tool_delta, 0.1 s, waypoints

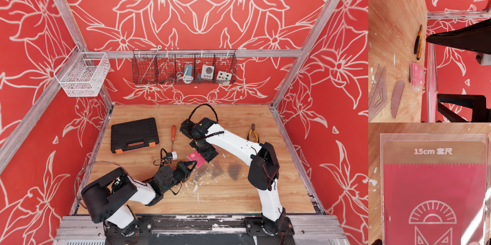R 94 753 428, 16 97 17, 64 2 -77, 85. L 42 753 371, 76 15 63, 14 -99 6, 8. Camera 875, -1 77 64, 100 1 0

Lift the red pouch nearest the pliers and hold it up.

R500500501499499499489 L500504500499500499492
